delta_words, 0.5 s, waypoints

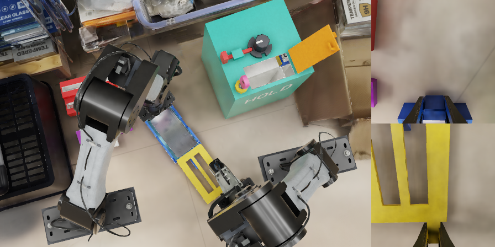R 123 1136 4, -12 98 14, 81 1 59, 14. L -87 1138 241, -4 100 2, 81 2 59, 28. Camera 1157, 0 99 17, 100 0 0

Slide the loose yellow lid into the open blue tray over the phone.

R left 5 down 2 away 5 tipnear 1 tipright 1 close 14 L close 28
